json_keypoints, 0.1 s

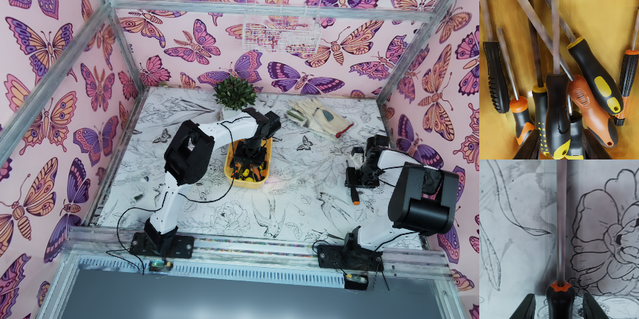R 265 -360 20, 16 -1 -99, 1 -100 1, 39. L 303 37 55, 0 6 -100, -19 -98 -6, 34. Camera -198 48 854, 55 2 -84, 6 -100 1
{"right": {"points": [245.2, -359.6, 138.6, 264.4, -330.7, 20.0, 264.7, -389.8, 20.4]}, "left": {"points": [302.7, 29.8, 175.1, 298.1, 10.1, 53.7, 308.4, 63.2, 56.8]}}

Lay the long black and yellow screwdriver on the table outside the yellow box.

{"right": {"points": [245.4, -359.7, 138.8, 264.7, -330.2, 20.2, 265.0, -390.4, 20.6]}, "left": {"points": [303.5, 31.5, 160.1, 300.3, 13.5, 38.5, 310.1, 66.3, 42.3]}}
